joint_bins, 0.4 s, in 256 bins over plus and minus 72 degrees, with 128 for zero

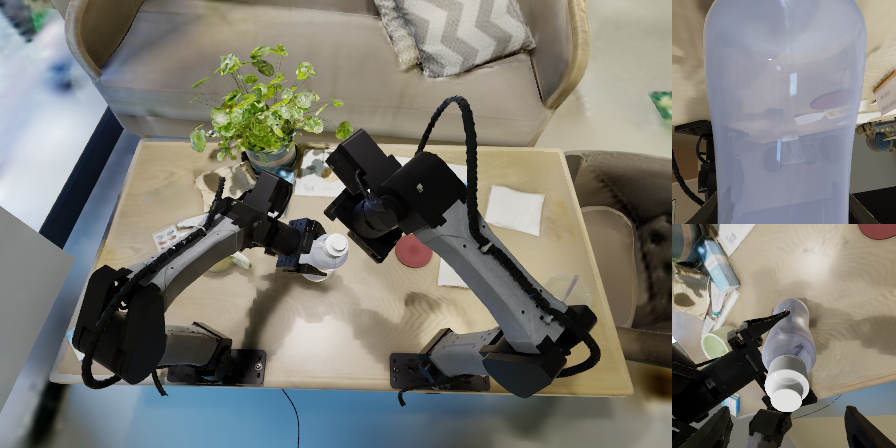R joints 46 75 96 -88 -1 83, 175 -47 289, 25 29 -92, -56 -74 -38, 74. L joints -26 77 48 -40 42 -108, 199 7 124, -5 -72 -69, 96 -22 16, 63. Camera -148 -42 905, 48 3 -88, 3 -100 -2

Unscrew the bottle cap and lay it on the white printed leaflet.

131 131 129 128 128 132 200 128 129 128 128 128 128 63
